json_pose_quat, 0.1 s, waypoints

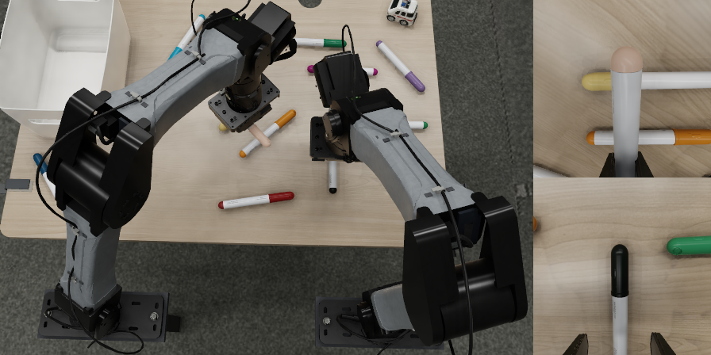R 292 -157 57, 23 -2 -97, -1 -100 2, 45. L 334 1 62, -1 -1 -100, 67 -74 0, 14. Camera -26 -45 855, 31 1 -95, 3 -100 0
{"right": {"position": [0.292, -0.157, 0.057], "rotation": [0.008, 0.993, -0.004, 0.114], "gripper": 0.045}, "left": {"position": [0.334, 0.001, 0.062], "rotation": [0.002, 0.932, 0.361, -0.006], "gripper": 0.014}}

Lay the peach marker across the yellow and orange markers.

{"right": {"position": [0.285, -0.159, 0.032], "rotation": [0.000, 0.995, -0.002, 0.099], "gripper": 0.046}, "left": {"position": [0.326, 0.004, 0.044], "rotation": [-0.002, 0.934, 0.358, -0.005], "gripper": 0.010}}
